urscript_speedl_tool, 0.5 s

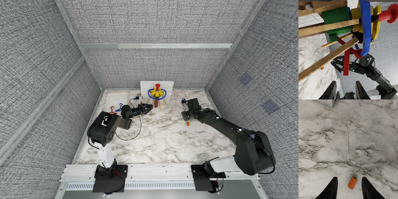R 288 686 419, 0 85 53, 93 -19 31, 40. L 15 604 432, 94 -10 32, -2 -97 -24, 32. Camera 796, 0 77 64, 100 0 0

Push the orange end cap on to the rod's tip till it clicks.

speedl(in_tool([-0.046, 0.052, 0.035, 0.09, -0.67, 0.72]), a=5) # right
rq_move(144) # right
speedl(in_tool([0.000, 0.000, 0.000, 0.00, 0.00, 0.00]), a=5) # left
rq_move(164) # left
